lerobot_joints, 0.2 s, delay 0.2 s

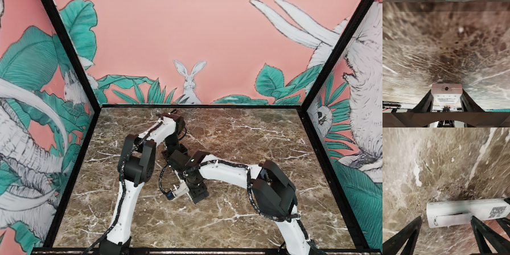R joints 57 125 97 -56 3 -65, 252 56 33, 9 5 -99, 85 51 11, 89. L joints -24 139 114 -80 15 -49, 364 120 17, -33 -16 -93, 51 -86 -3, 48. Camera -109 61 881, 63 0 -78, 1 -100 0
{"right_j1.pos": 57.0, "right_j2.pos": 124.7, "right_j3.pos": 96.9, "right_j4.pos": -56.4, "right_j5.pos": 3.4, "right_j6.pos": -64.9, "right_grip.pos": 98, "left_j1.pos": -24.4, "left_j2.pos": 139.0, "left_j3.pos": 114.3, "left_j4.pos": -80.3, "left_j5.pos": 15.3, "left_j6.pos": -49.3, "left_grip.pos": 53}

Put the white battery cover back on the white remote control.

{"right_j1.pos": 57.1, "right_j2.pos": 123.0, "right_j3.pos": 98.2, "right_j4.pos": -59.3, "right_j5.pos": 3.6, "right_j6.pos": -64.8, "right_grip.pos": 97, "left_j1.pos": -24.4, "left_j2.pos": 139.5, "left_j3.pos": 113.7, "left_j4.pos": -78.4, "left_j5.pos": 15.5, "left_j6.pos": -50.3, "left_grip.pos": 33}
